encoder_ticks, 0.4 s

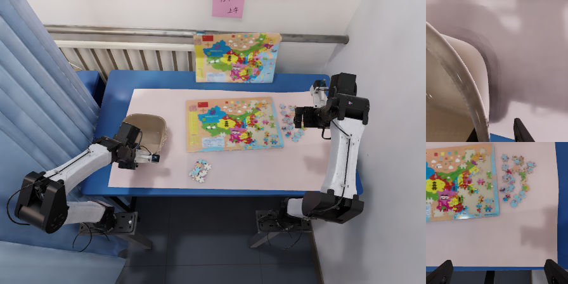R joints -14 76 97 -84 -5 -11, 271 -390 306, 46 -1 -89, -2 -100 0, 95. L joints -23 74 43 -41 -6 75, 246 254 69, 31 -2 -95, -94 12 -31, 31. Camera -190 -38 981, 49 -3 -87, -2 -100 2
1893,2916,3150,1094,1987,1922,95,1787,2892,2533,1577,1982,2896,31

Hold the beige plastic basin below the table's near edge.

1893,2916,3150,1094,1987,1922,95,1790,2905,2529,1618,1982,2887,0
